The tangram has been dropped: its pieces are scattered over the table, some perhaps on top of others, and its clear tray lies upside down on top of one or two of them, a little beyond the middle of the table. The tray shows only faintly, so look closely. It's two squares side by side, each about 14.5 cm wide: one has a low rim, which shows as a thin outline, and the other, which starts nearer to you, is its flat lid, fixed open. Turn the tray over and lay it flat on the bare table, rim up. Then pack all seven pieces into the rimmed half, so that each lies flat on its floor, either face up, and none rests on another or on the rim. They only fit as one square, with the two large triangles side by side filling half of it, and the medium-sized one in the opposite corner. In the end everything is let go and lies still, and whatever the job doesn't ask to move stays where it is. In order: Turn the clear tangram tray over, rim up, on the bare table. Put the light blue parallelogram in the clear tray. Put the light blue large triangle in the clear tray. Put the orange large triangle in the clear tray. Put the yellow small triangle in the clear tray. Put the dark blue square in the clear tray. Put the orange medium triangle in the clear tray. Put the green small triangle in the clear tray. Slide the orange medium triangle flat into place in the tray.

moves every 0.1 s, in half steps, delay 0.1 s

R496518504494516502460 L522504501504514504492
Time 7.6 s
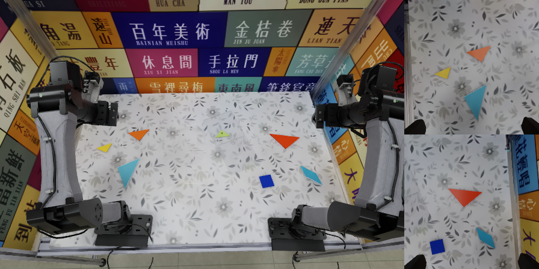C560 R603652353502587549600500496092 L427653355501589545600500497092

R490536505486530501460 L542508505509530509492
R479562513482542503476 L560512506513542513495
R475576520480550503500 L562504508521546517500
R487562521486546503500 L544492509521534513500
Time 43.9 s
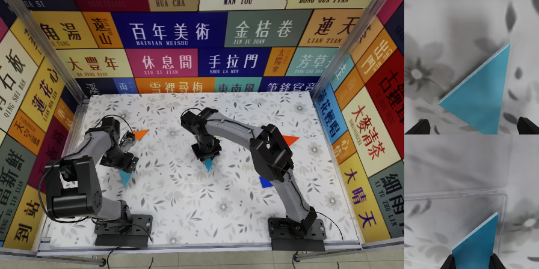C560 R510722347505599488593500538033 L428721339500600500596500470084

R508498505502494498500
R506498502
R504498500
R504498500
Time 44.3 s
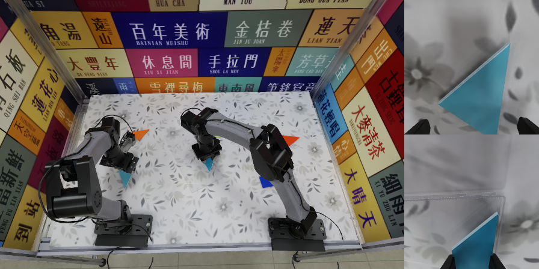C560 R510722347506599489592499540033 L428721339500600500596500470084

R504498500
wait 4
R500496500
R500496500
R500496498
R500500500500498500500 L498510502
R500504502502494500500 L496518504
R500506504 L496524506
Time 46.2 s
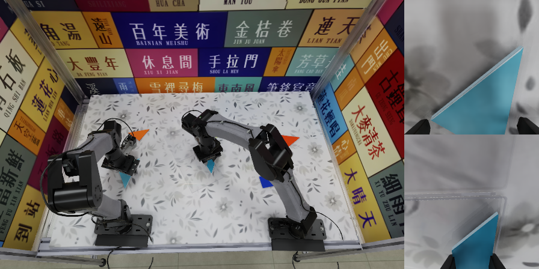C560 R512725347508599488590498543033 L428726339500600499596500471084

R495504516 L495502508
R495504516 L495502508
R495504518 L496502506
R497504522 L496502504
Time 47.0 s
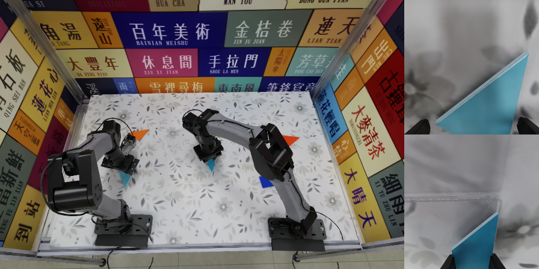C560 R512725347508599488590498544033 L427726340500600500596500471084

R491504517
R491502517
R493502516
R495500512
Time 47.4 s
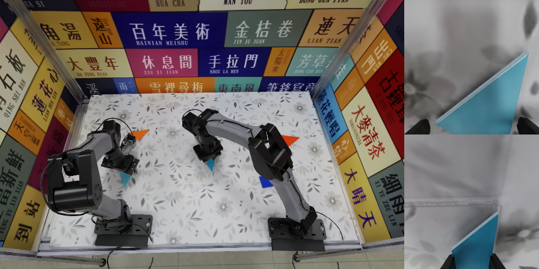C560 R512725348507599489590498544033 L427726340500600500596500470084

R495498508
R496500504
R496500502
hold
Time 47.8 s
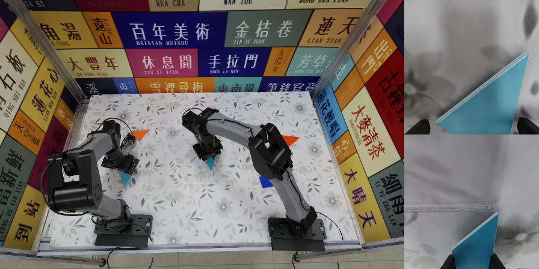C560 R511725350506599490590499543033 L427726340500600500596500470084

hold
hold
R500500500500500500514 L500502500
R500500500500500500510 L502506500
R500500500500500500506 L502508500
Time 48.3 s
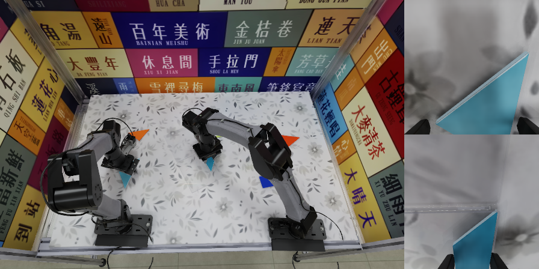C560 R511725350506599490590499543040 L427726340500600500596500470084

L502510502
L500506504
L502504504
L502504504
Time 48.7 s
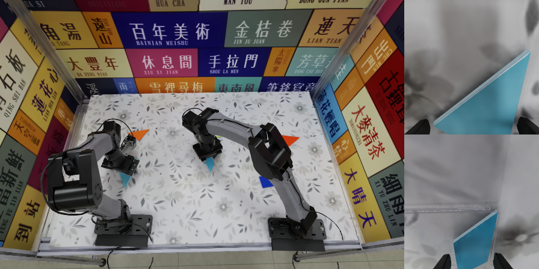C560 R511725350506599490590499543044 L427727339500600500596500470084

L502504504
L502504504502500500478
L502504504502500500478
L500504504502500500488
L500504502502500500495
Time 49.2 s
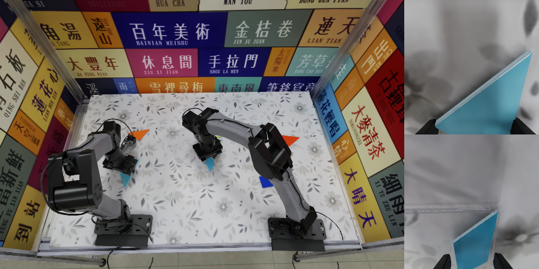C560 R511725350506599490590499543044 L427727339500600500596500470068

L500504502500500500495
L500504502500500500495
L500504502500500500505
L500504502
L500504502
L500504502
hold
L500504502
L500504502
L500504502
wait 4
L500504502
R500476500 L500488502
R500452500 L500472502
R528442504500490500538 L512458503502510500500
R562442504498482496538 L526444506502520500500
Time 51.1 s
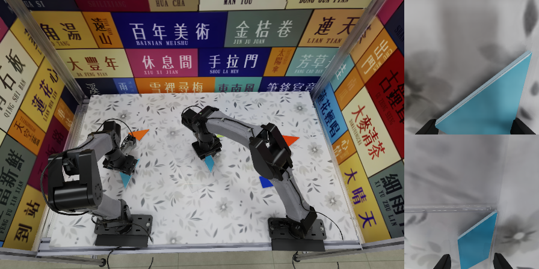C560 R510722351504600492590500544060 L427727339500600500596499470068

R568452498498482496520 L524442506502520500500
R582450503500476498500 L526450504502526500500
R586452504502470500500 L524460498500532500500
R588458504504466502500 L526464496498536500500
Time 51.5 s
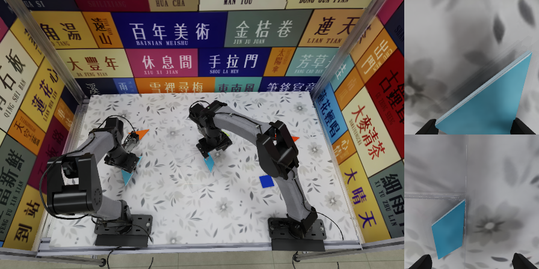C560 R519719354507599491586499551081 L430723341500600501593500462068

R590464510504464504500 L530462498500538498500
R587468518508464507500 L530460502502540498500
R583472521507464508500 L532462500504540498500
R583474521509464509500 L534462498504540498500
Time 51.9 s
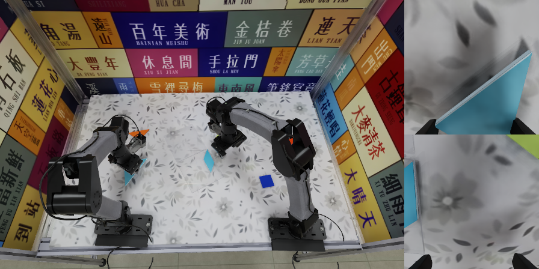C560 R536717356508599491577499563081 L435722340500600501583500445068

R583476521509464509500 L538462498502540498500
R581476519510466507500 L538464496502540498500
R581478521510466507500 L540464497502540498500
R581480521510466507500 L542464495502540498500
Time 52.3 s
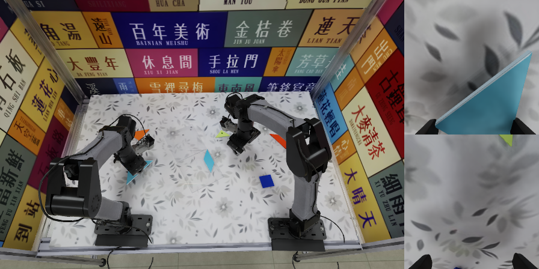C560 R548716359507599493570500572081 L439720340500600501573501432068

R581482517508466507500 L542464495502540496500
R581484517508466507500 L544464495502540496500
R581484517508464507500 L545464493502540496500
R579484517510464507500 L547464491502540496500
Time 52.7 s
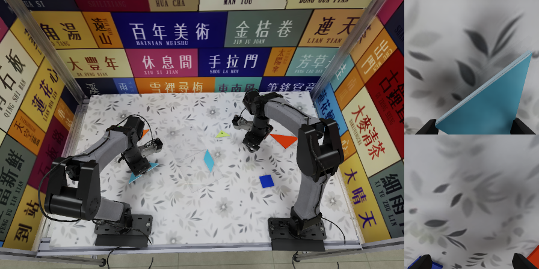C560 R562716363506600494560501580081 L445719339501600501558501419068

R579484517509464509500 L547464493500538494500
R579486517509462509500 L549464493500538494500
R577486517510462507500 L550466495500538494500
R575490517507458508500 L555470491498540494500
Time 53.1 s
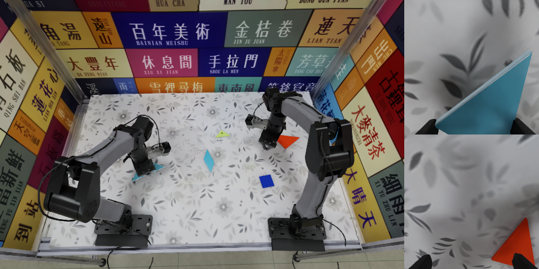C560 R578717368504600497548501588081 L452718339501600503540502408068

R575490517507456508500 L555472490498542494500
R569492514507456508500 L551474489496538494500
R565500516507454508500 L557478488494544496500
R559506518507450510500 L565478488492548495500
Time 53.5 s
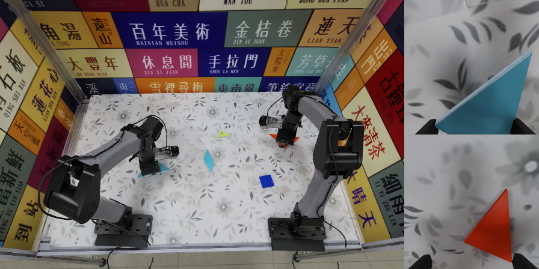C560 R591717370503600498534500594081 L458716339502600504524503403068

R533520514505460510500 L573478487492554495500
R509534511503472508500 L573478487494556494500
R488528507503482508500 L571480485492556493500
R482520501501488508500 L571480483492556493500
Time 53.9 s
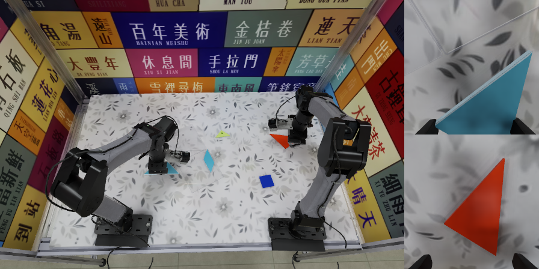C560 R600719373503600501519498598081 L469716338504600503495503400068

R480512493499492508500 L571482485492556495500
R481510491499496510500 L569482482492558495500
R481510489499496510500 L565482482492558495500
R481510489497498510500 L561482482492558495500
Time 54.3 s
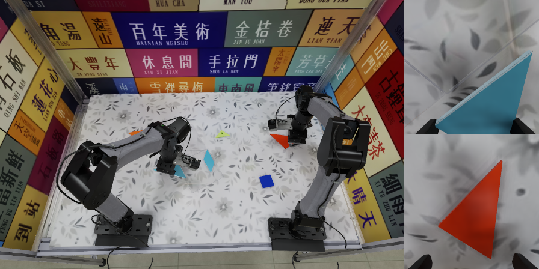C560 R600720373503600502517498599081 L478716338505600501471503404068

R483506491497498508500 L559484480492558495500
R488502495 L557486480490560497500
R492500495 L552486477490560497500
R494500498 L550486477490560497500
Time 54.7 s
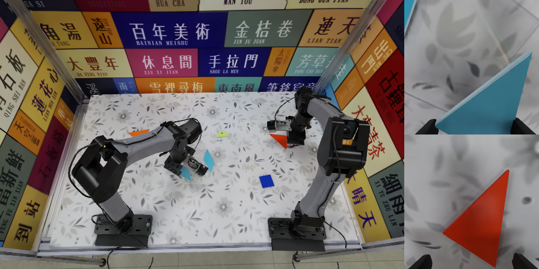C560 R598721372499600501516499599081 L487717338505600500446503416068

R496498500 L542488475488560497500
L540488475488560499500
L536492474488556499500
L532494472488548499500
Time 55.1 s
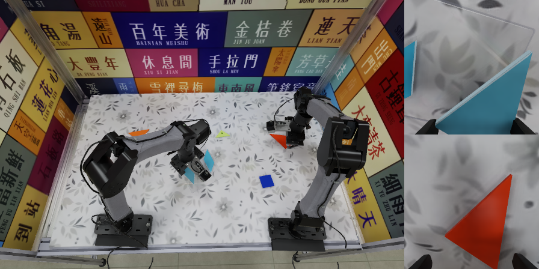C560 R597721372499600501516500599081 L494718337505600497423502436068

L528494472488540499500
L520490473490528499500
L514492477490520499500
L507496480490512499500
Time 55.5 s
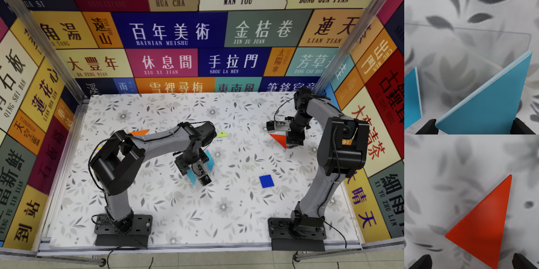C560 R597721372499600501516500599081 L496719336504600496415501447068

L507502482490508499500
L507504482490506499500
L507506482492504497500
L509502483492504497500
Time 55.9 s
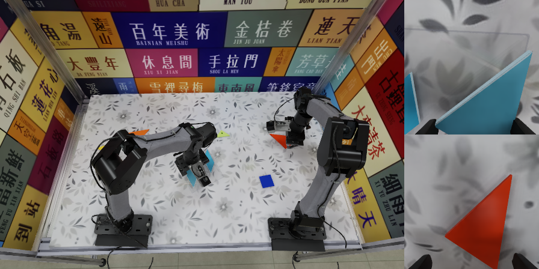C560 R597721372499600501516500599081 L496721336503600495414500449068

L507500482492504497500
L507496484492504497500
L507496482492504497500
L507496482492504497500
L507496482492504497500
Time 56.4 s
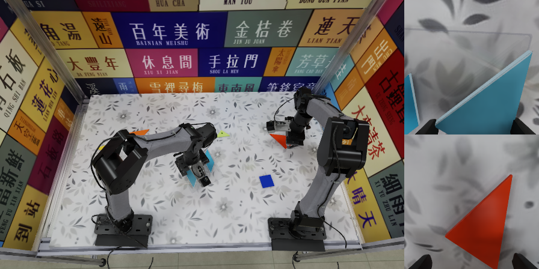C560 R597721372499600501516500599081 L496721336504600495414501449068

L505496484492504497500
L503496488494504500500
L501498492
L498498494
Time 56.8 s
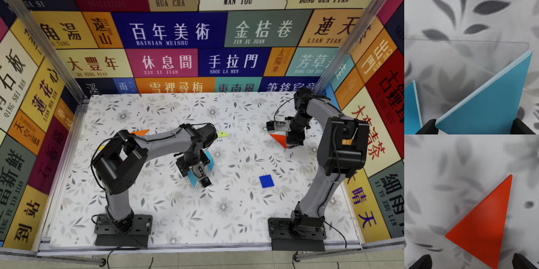C560 R597721372499600501516500599081 L497721335505600492413501451068

L498496496
L496496498
L498496500
L500496502
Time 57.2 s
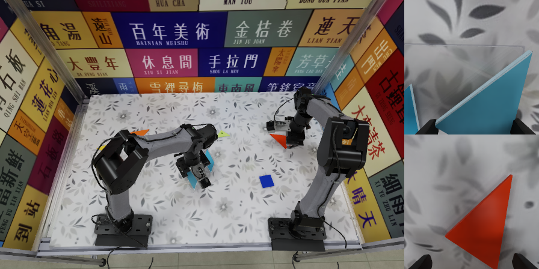C560 R597721372499600501516500599081 L497721334504599491413499451068

L502496502
hold
hold
hold
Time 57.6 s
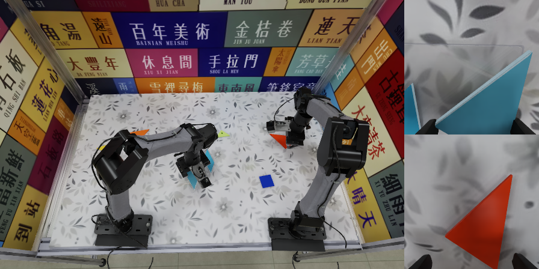C560 R597721372499600500516500599081 L497721334504599491413500451068

R500508502 L500504500
R498514502 L498508500502502500500
R498516504 L498510500
R495518508 L498512500
R495520510502498500500 L498516500
R497520508 L496516500502502500500
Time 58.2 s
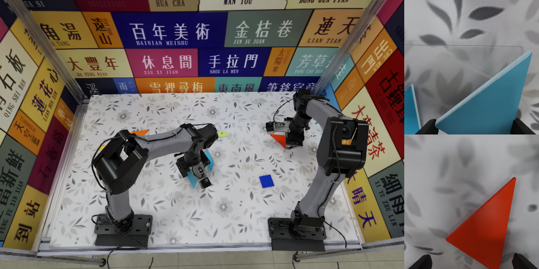C560 R597722372499600501515499599081 L497721333504599491412499452068

R500522506 L496518502
R500524504 L498520502
R500526504 L498522502
R500526502 L498524502
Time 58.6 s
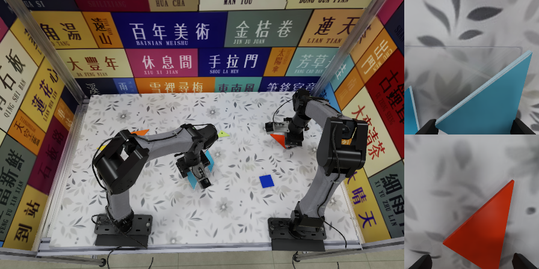C560 R597724372499600502515498599081 L497721333504599490412499452068

R500522504 L500522504
R500522502 L500520504
R500520502 L502518506
R500520502 L502516504
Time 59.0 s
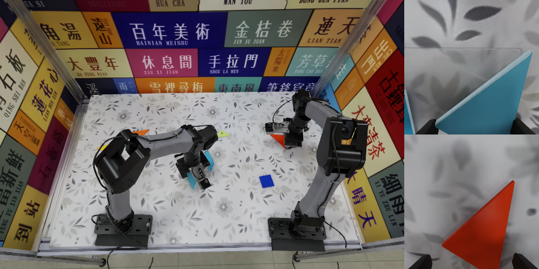C560 R597724372499600503515498599081 L497722333503599490412498452068

R500520502 L502516504
R500520500 L500514504
R500516500 L500514504
R500510500 L500512504
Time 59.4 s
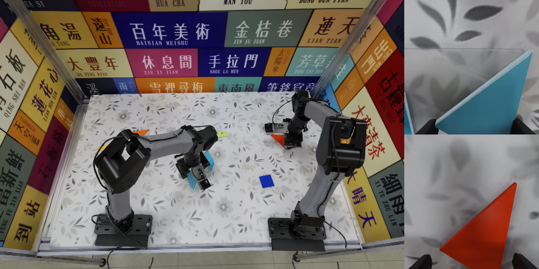C560 R597726372499600502515499599081 L497723333504599490412498452068

L502506506
L502504506
L500500504
hold
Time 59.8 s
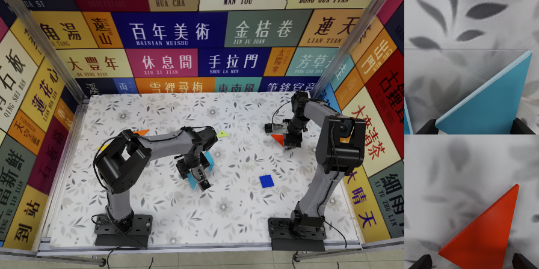C560 R597726372499600501515499599081 L497724333505600491412500453068

hold
hold
hold
R498502500 L494500502
R498506500 L492500501
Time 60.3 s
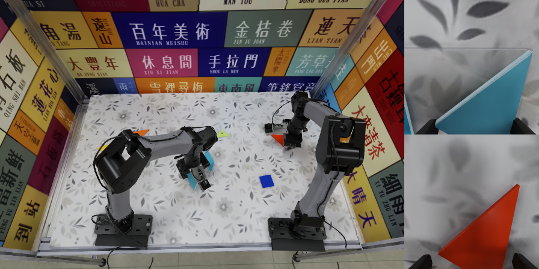C560 R597726372499600501515499599081 L497724334505600492412500453068

R498510500 L490500503
R498510500 L488500503
R498512498 L488498505
R498510500 L488496505500500500500
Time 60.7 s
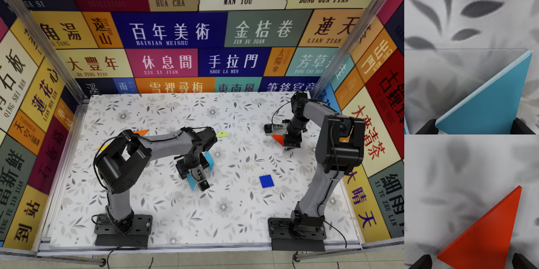C560 R597728372499600501515499599081 L496725333504600491411499454068

R498508500 L488496507
R498504500 L488496507
L490496507
L492494505
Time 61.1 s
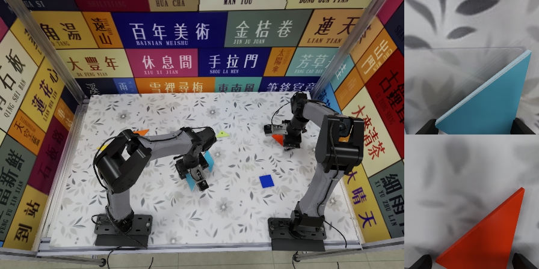C560 R597728372499600501515499599081 L496725333504600491411499455068

R498502498500500500479 L492494505
R498502498500500500479 L494494506
R498502498500500500488 L496492504
R498502496498500500495 L498492502
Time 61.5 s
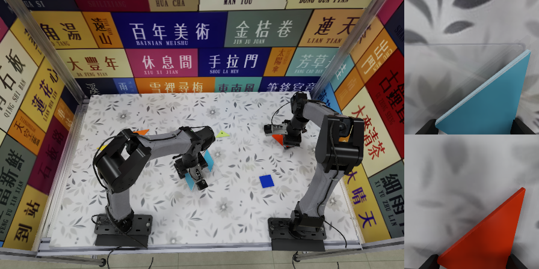C560 R597728373499600501515499599065 L495725334503600491411499454068

R498502498500500500495 L500492500
R498502496498500500495 L500494500
R498502498498500500505 L502494500
R498502498 L502494500
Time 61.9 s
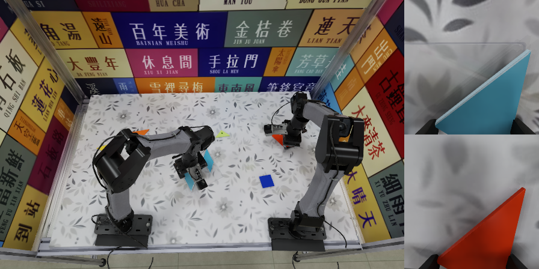C560 R597728373499600501515499599065 L495725334504600491411499454068

R498502496 L500496500
R498502498
R498502498
R498502498
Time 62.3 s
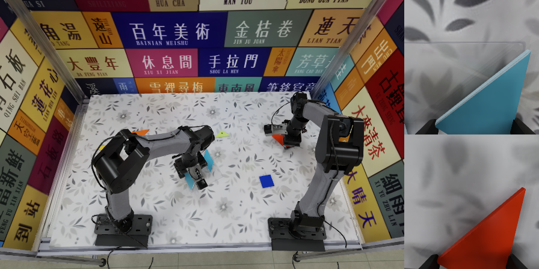C560 R597728373499600501515499599065 L495725334504600492411500454068

R498502498
R498502498
hold
R498502498
R498502498
R498502496
hold
R498502498 L500500498500500500514
R498502498 L500500498500500500510
R498502498 L500500498500500502505
R498502496
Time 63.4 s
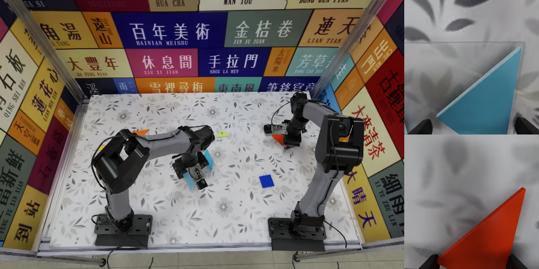C560 R597728373499600501515499599065 L495725334504600492411500454078

R498502498
R498502498
R498502498
R498502498
R498502498
R498502498
hold
R498502496
hold
R498502496
R498502498
R498502498
R498502498
R498502496
R498502496
R498502498
hold
R498486496 L500476500
R498470496 L500452500
